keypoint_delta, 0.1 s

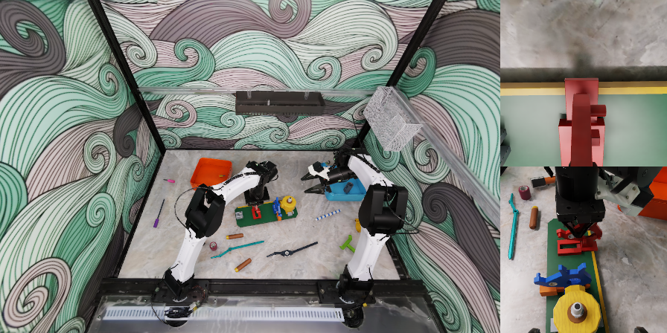R 234 692 488, -88 47 -5, -8 -5 100, 58. L 31 816 466, 0 100 3, 98 0 19, 8. Camera 887, 0 76 65, 100 -1 0

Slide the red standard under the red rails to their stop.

R500500500501501495500500504 L503494486496500496508500498
